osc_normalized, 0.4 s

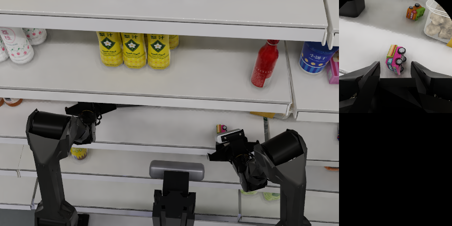R 320 -149 39, 79 27 -55, 33 -94 2, 47. L 427 282 66, 85 6 -53, -13 99 -10, 27. Camera -255 -9 1248, 48 3 -88, 7 -100 0

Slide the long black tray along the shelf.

[0.001, 0.004, 0.005, 0.001, -0.007, 0.001, -0.11, -0.001, 0.003, -0.002, -0.002, 0.004, -0.001, 0.38]
